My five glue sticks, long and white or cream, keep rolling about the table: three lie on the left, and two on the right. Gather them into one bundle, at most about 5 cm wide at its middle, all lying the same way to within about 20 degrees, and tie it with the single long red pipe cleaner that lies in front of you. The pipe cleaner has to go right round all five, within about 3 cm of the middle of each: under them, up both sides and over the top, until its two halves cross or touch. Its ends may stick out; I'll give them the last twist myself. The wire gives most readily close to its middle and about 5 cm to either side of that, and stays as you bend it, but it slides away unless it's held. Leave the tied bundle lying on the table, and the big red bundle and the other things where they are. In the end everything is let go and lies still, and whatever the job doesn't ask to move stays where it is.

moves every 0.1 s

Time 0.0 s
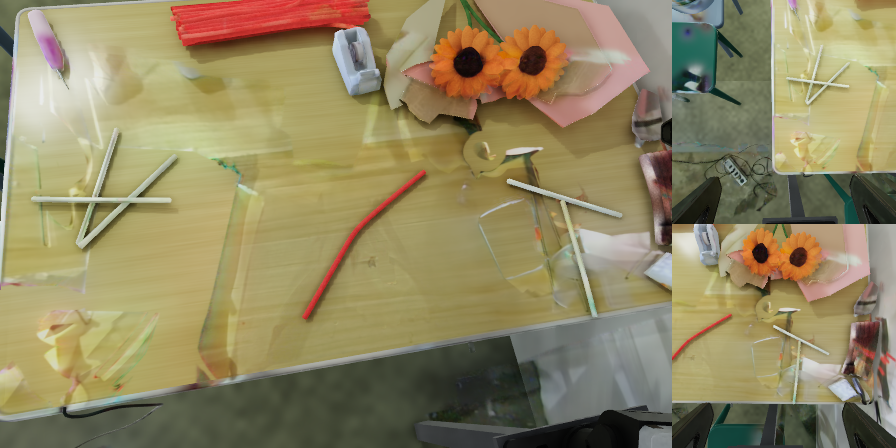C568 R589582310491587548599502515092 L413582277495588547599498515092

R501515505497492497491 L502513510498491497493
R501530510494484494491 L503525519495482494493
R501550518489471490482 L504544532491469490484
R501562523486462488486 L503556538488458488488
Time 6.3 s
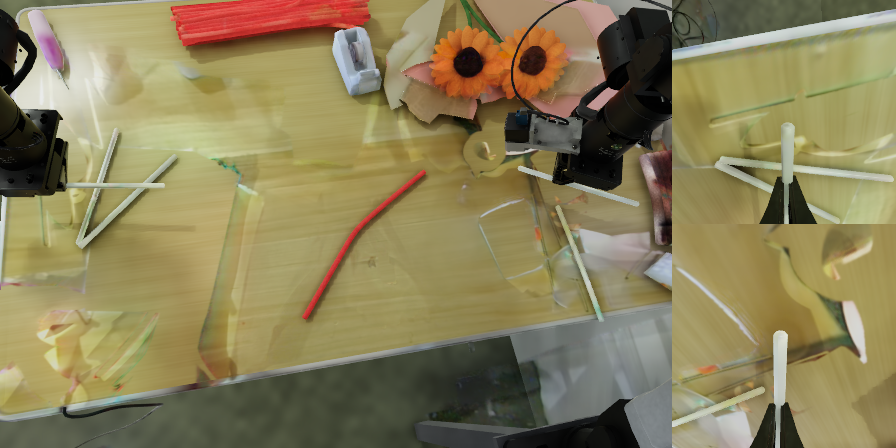C568 R591647328500600499531501595005 L423647318502600501498499600005

hold
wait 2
L519498497501504499496
L538496494502508499496
L563494489503514498496
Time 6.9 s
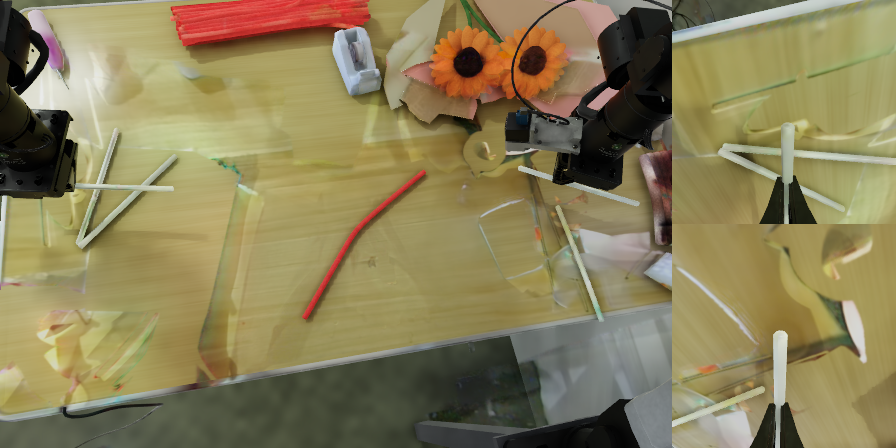C568 R591647328500600499531501595005 L429645317502600503504497600005

L579495488504517497496
L584497485503517496496
L584498483503516495496
L583499483503515495496
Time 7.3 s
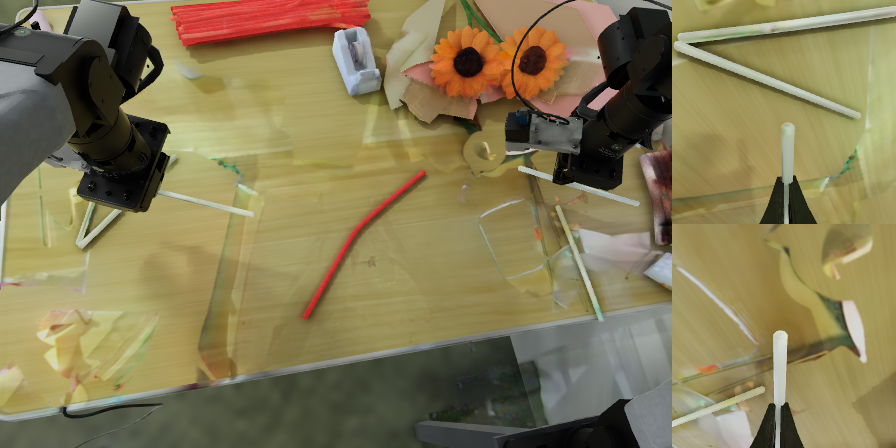C568 R591647328500600499531501595005 L457641314505599509526490596005

L583499483502515495496
L583499483502516495496
L582498485503516495496
L583496490505515494496
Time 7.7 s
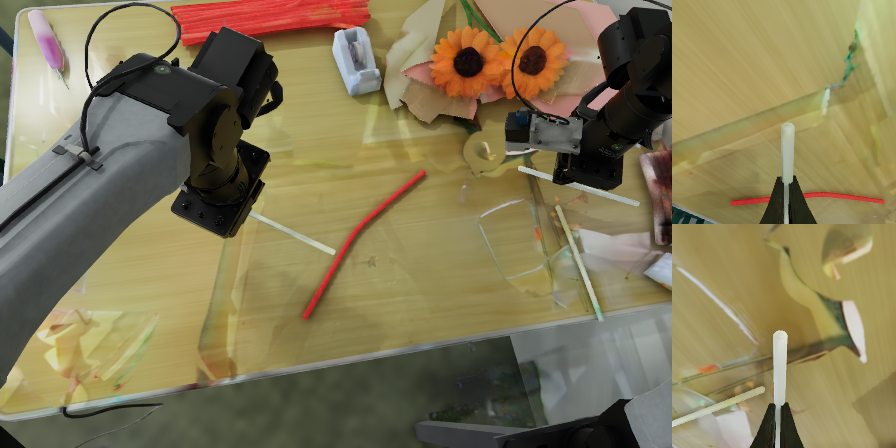C568 R591647328500600499531501595005 L484638308510599513545484588005

L584497493505515494496
L563516500501510496496
L541536507497505499496
L518539506495501501496
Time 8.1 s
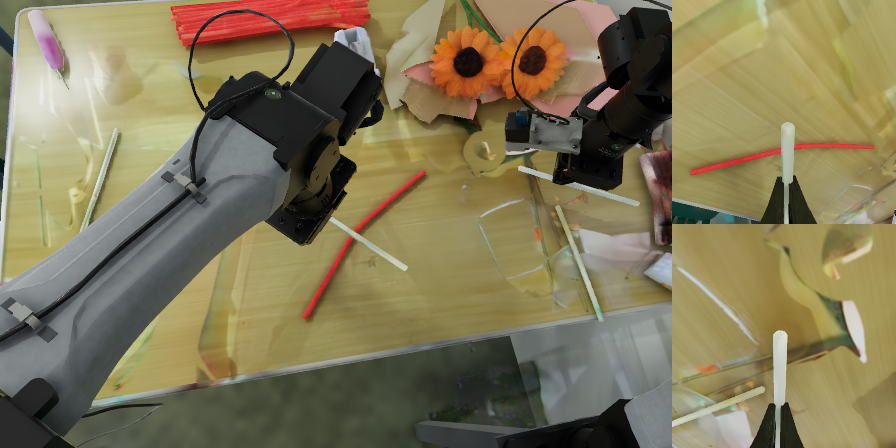C568 R591647328500600499531501595005 L504638308516597517555477580005

L506530504495499501496
L504517502497499500496
L504514502
L504514502
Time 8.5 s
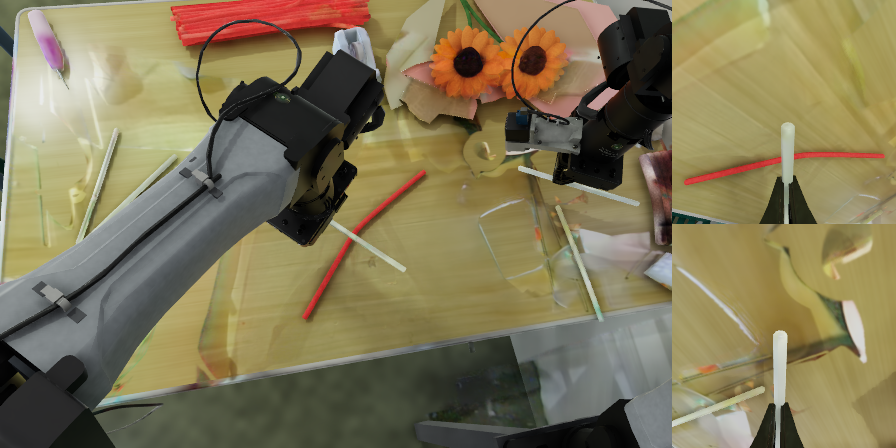C568 R591647328500600499531501595005 L505640308516597516555478580005

L504514502
L503514501
L502511500
L502505500
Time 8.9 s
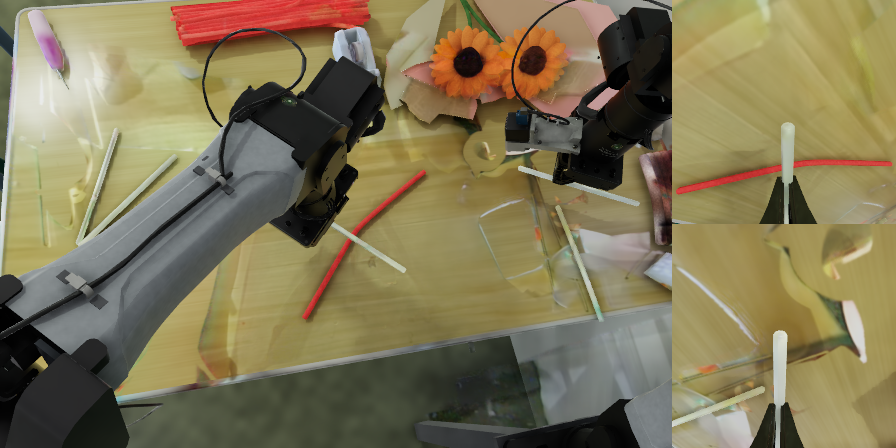C568 R591647328500600499531501595005 L505644308515598514555480581005

hold
hold
hold
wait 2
L504507505
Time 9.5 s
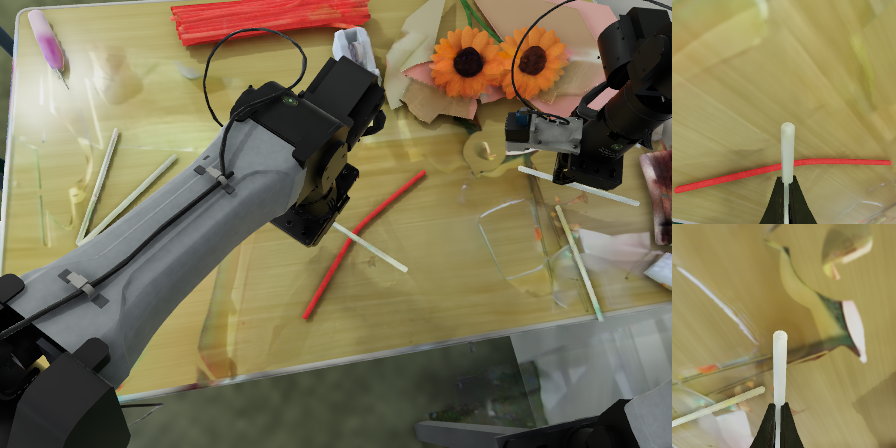C568 R591647328500600499531501595005 L506643309516598514555479581005

L509513511
L512520514
L513524514
L509520510
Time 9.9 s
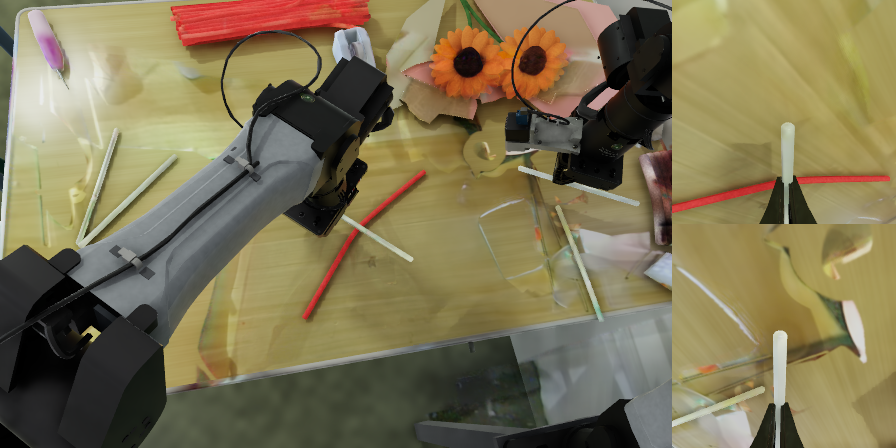C568 R591647328500600499531501595005 L509650314516598514554480581005

L506516506
L503512503
L503512503
L501509501
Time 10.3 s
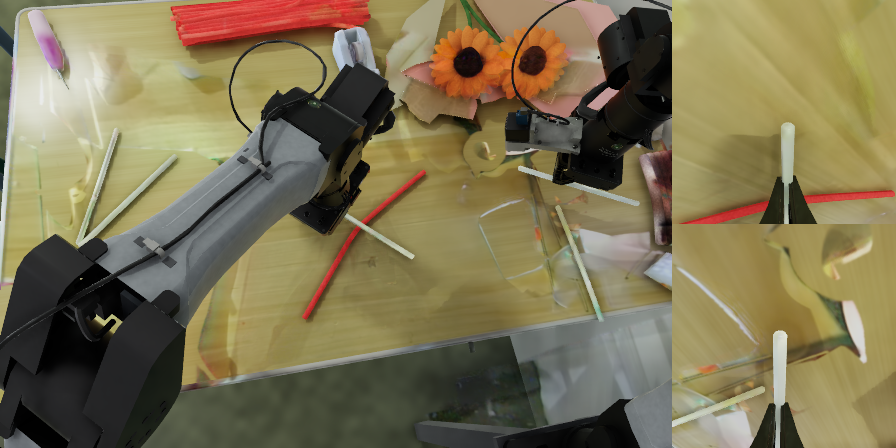C568 R591647328500600499531501595005 L511654316516598515554479581005

L500506499
L500503498
L500502498
L500502498500500500514
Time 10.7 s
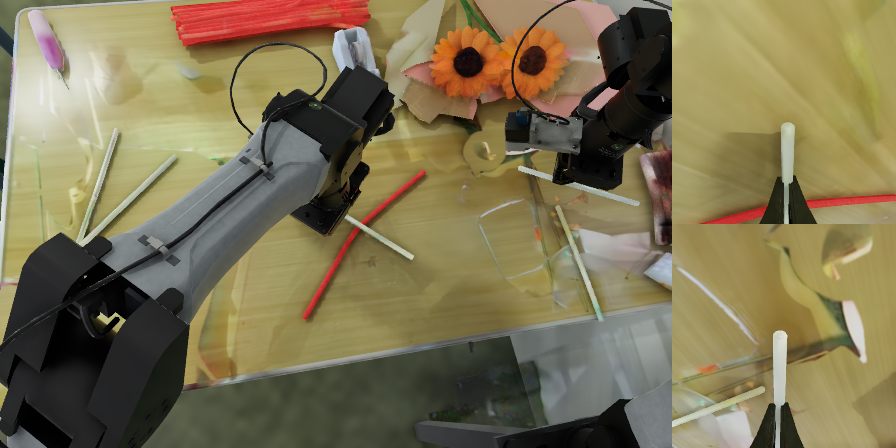C568 R591647328500600499531501595005 L511655316516598515554479582006

L500502498500500500511
L499503497499500501507
L498503496
L498503496
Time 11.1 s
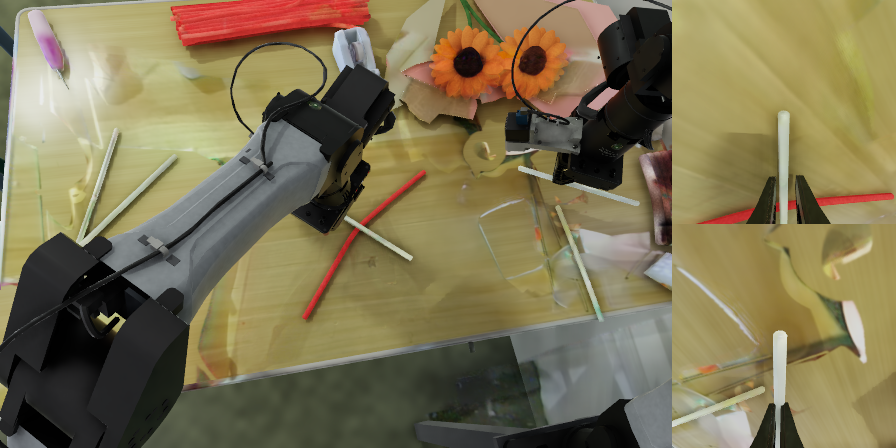C568 R591647328500600499531501595005 L511655316517597515554478581016

L498503497
L498503497
L498503497
R483499496501501499496 L497490496
R465497491502503498496 L497477496
R443494484503506496496 L488466501501505500500
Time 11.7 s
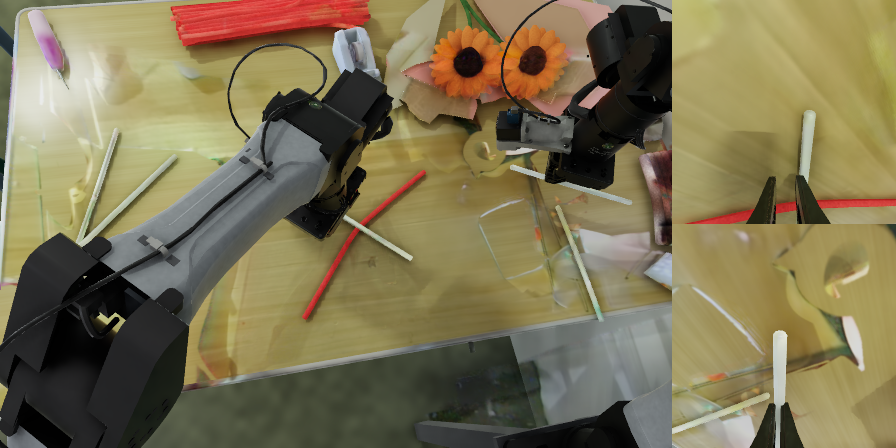C568 R584645328500600500530500595005 L509655313513599510555485582016

R430495477502509495496 L481455510504509498500
R428498475502513494496 L457457516505521499500
R431500474502516493496 L435456524506529499500
R433500474503517492496 L417460526506537500507
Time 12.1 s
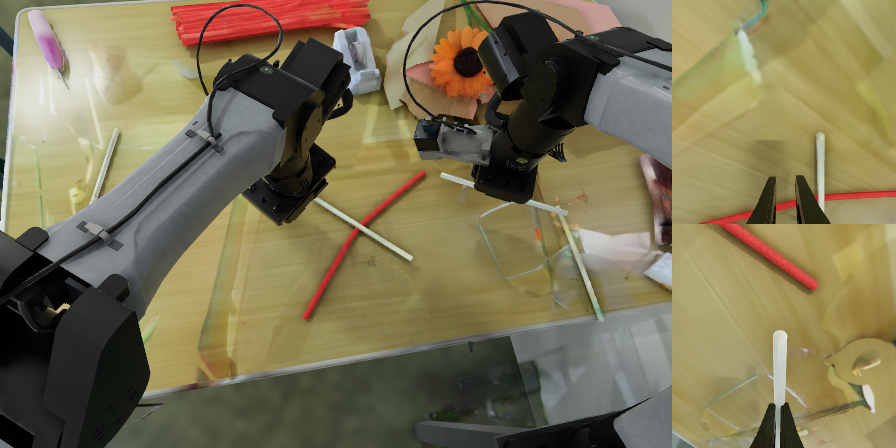C568 R557642321503600503533496594005 L494648316512599505567488573017

R434498476504518492496 L412470520504542502507
R432495482505518492496 L415477516503546503506
R431499485505518492496 L417479514503547504500
R431504484505518491496 L417476516504548503505
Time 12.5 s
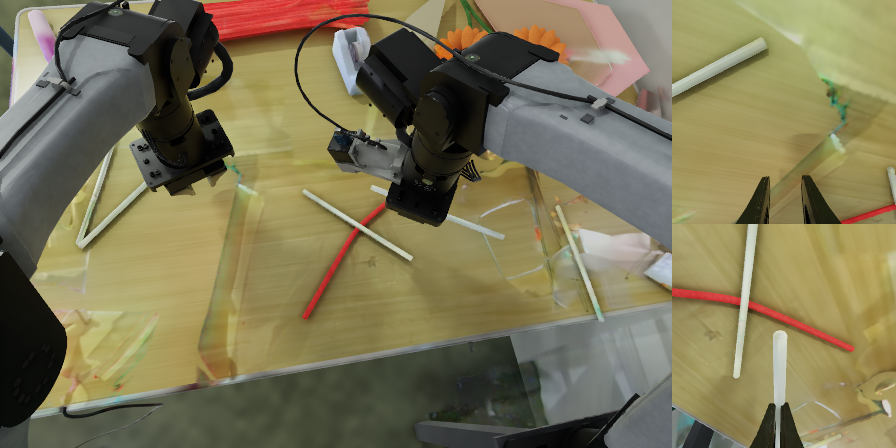C568 R532637313509599506541491591005 L463645319508600496590494544025

R431505484506518491496 L417474521506548503500
R431504485507518492496 L415477524507549504505
R430505486508517492496 L413486522504549506500
R457519498507514494496 L437508516502538506500
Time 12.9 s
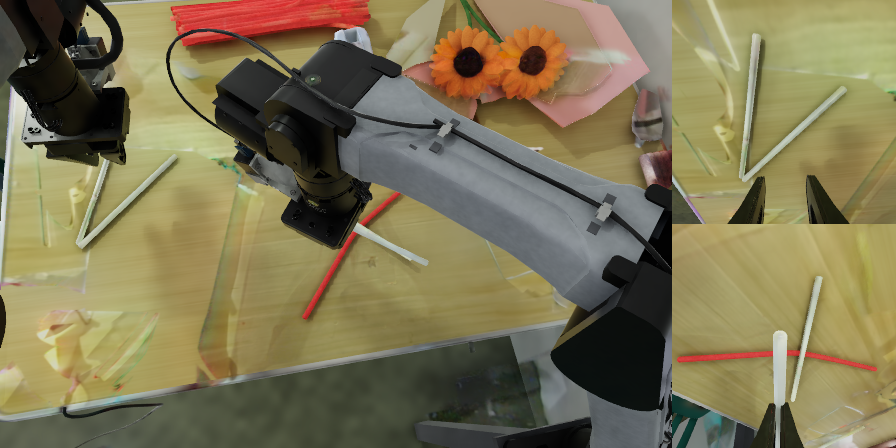C568 R508635306516598508549485586005 L436640325505600496600495505031

R482533509506511496496 L462524512503527504500
R503529511503508495496 L483519507502517502500
R508522510502506494496 L495510500500511501500
R508520504501504493496 L496501502501506501500
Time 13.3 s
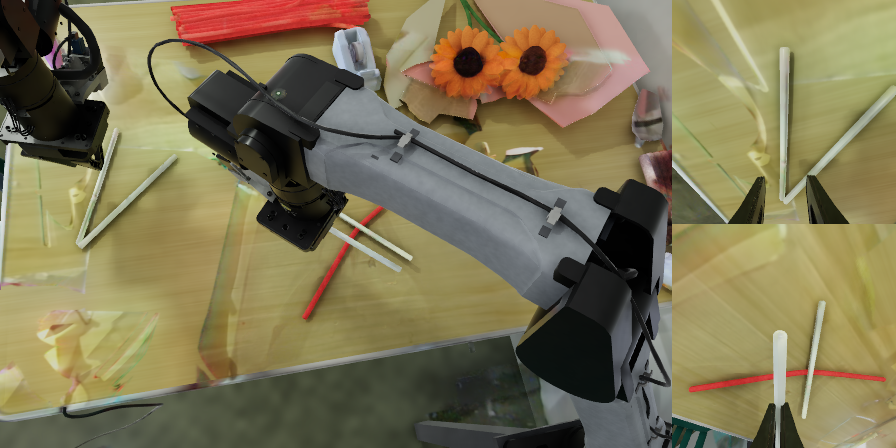C568 R505638308515598510555483582005 L429645326503600495599497489031

R506519502501502494496 L496499503502504501500
R506518502501502494496 L496498503502502501500
R506518501501502494496 L496498503
R506517500500501494496 L497498502
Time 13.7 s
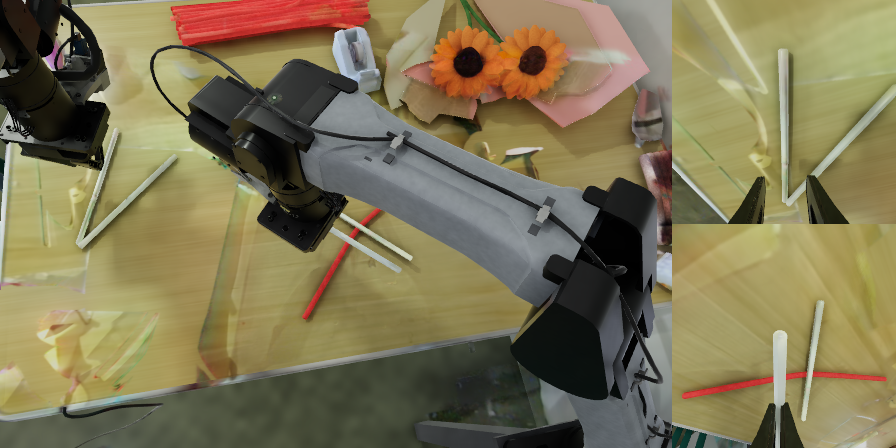C568 R506641308518598510556481581005 L429646327502600496599497487031

R504512500500501496496 L498498502
R501505500 L499498501
L499498501
L500498500
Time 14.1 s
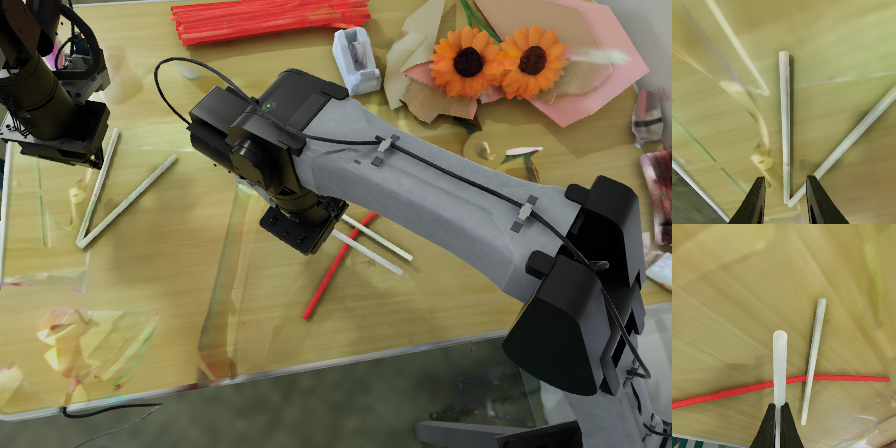C568 R506643309521597510556479580005 L429646327502600496599498486031

L500498500
L500498500
L500497501
L500497501
L500497501
L500497501
R506506505 L500510501
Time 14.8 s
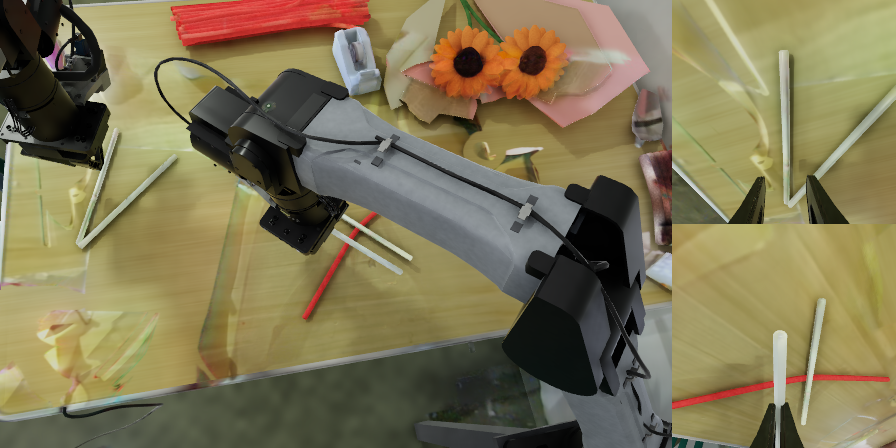C568 R506644309521597511556479580005 L429646327502600497599498486031

R511512510 L501522501501499500500
R518515514 L501527497
R521513519500501500496 L501524496
R517509516 L500520498
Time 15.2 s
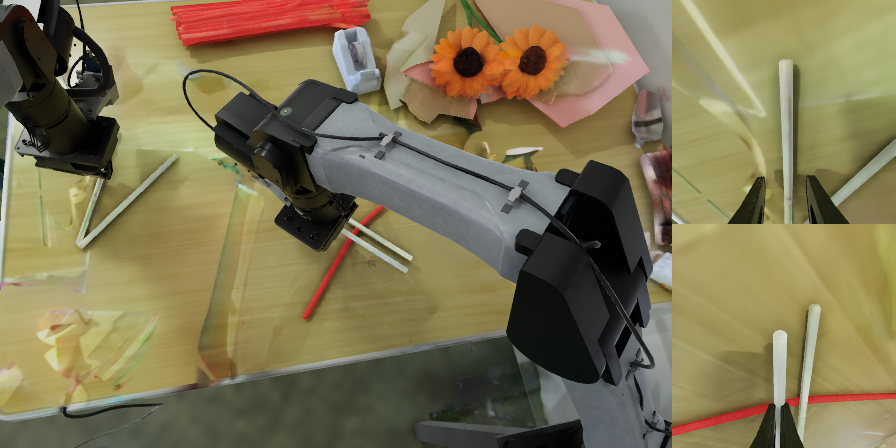C568 R511652313522597509558480579005 L429655328502600498599498486031

R511505512 L500521498
R505504507 L500516496
R503505505 L500510496498498500500
R503502504 L500509496497498500500
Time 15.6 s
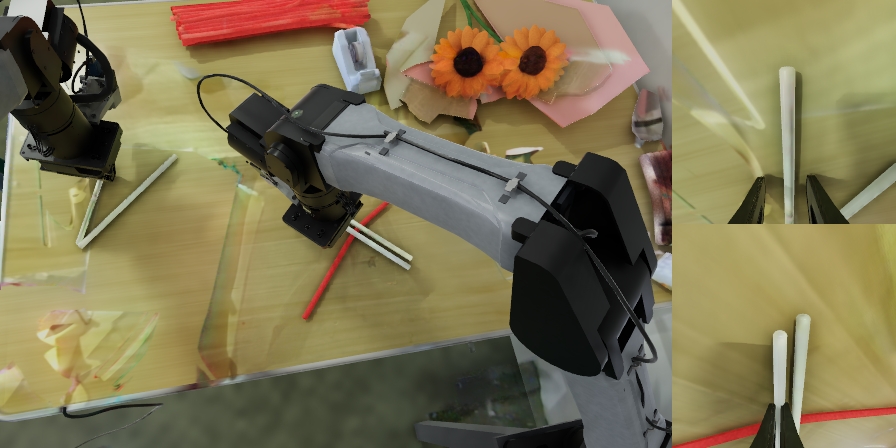C568 R512655314521597510558480579005 L429657328502600499599498486031

R504498504 L500509496497498500500
R504498503 L500509496497498500500
R504498503 L500509496497499500500
R504498503500499500514 L500509496
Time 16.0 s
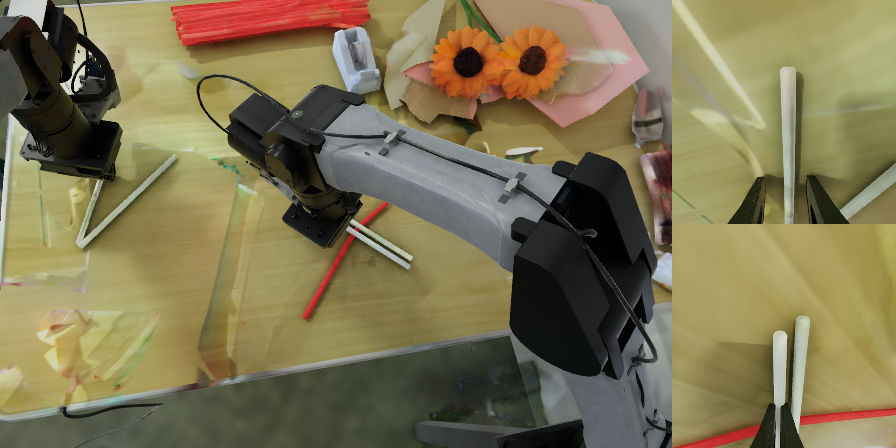C568 R513655315521597510558479579006 L429657328502600499599498486031

R504498502500499500511 L500509496
R503497502500499500507 L500509496
R500496502 L500508496
R500496502 L500508496
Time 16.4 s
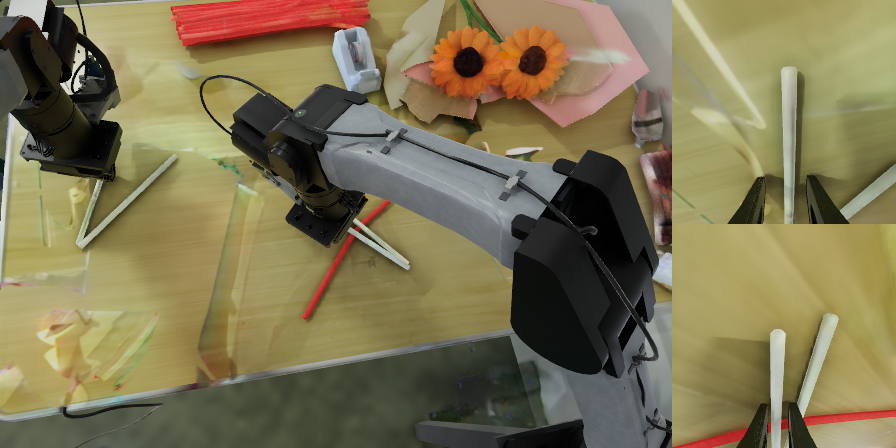C568 R514656315522597510557480580016 L429657328502600499599498487031

R500496501 L500508497
R499496500 L500508497498500500469
R498496500 L500507497498500500469
R498496500 L501508497498500499491
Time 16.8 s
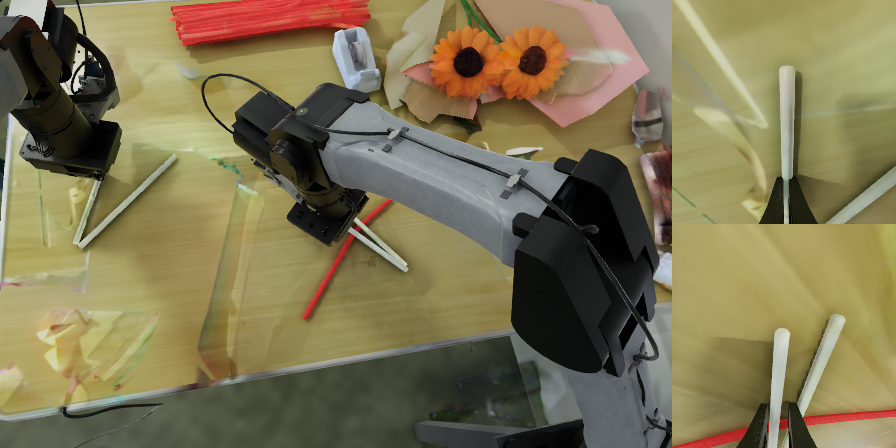C568 R514656315522597510557480580016 L428657328501600499599499487005

R498496500 L501507497
R498496500 L502507497
R498496500 L502507497
R497484500 L502507497
R496473499 L502508497
R502463500502502503500 L502497497
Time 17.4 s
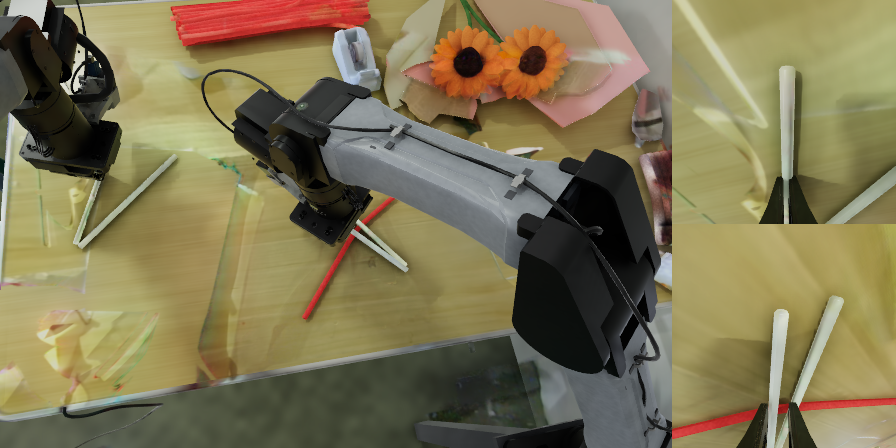C568 R515652314524597508556480580016 L428657328501600499599499487005

R508459502503505505500 L502486497
R533468498502512507500 L501476499
R558482495501518507500 L501466505
R576494491498523507505 L501468510505500500496
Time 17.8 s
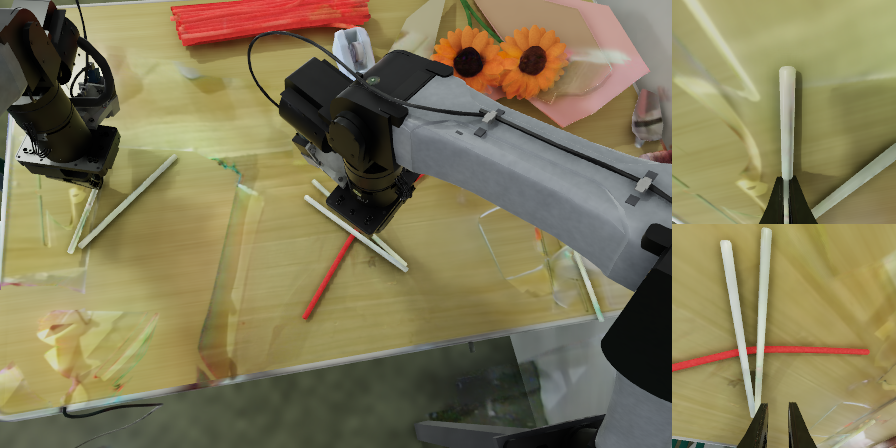C568 R529641314519598510566480573017 L429655324501600491599497487005

R578499488497524507505 L501471515508500500496
R575500485496524508506 L501476513508500500496
R573500485496523509500 L500478512507500500496
R572500486497523509500 L500478512507500500496
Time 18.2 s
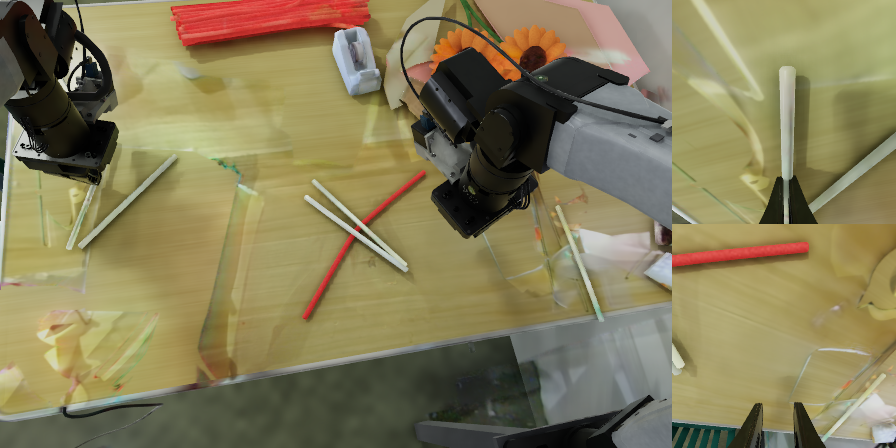C568 R558639310515599505585485551023 L429653325501600492599498488005

R572500486497521509500 L500478512508500500496
R571500486497520509506 L500481510507500500496
R570501487497518510506 L500484506505500499496
R568503488497517510505 L501484505504500499496
